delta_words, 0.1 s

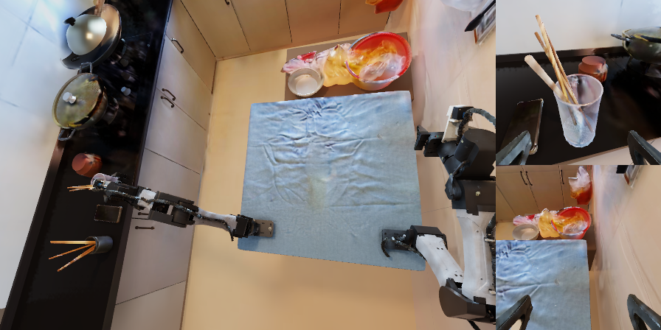R 341 753 288, 7 51 85, 100 0 -8, 92. L -907 827 205, -94 18 28, 29 0 96, 93. Camera 1060, -28 92 28, 96 29 0

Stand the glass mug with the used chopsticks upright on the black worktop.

R right 0 open 1 L right 3 down 11 near 1 tipnear 1 tipright 3 open 1
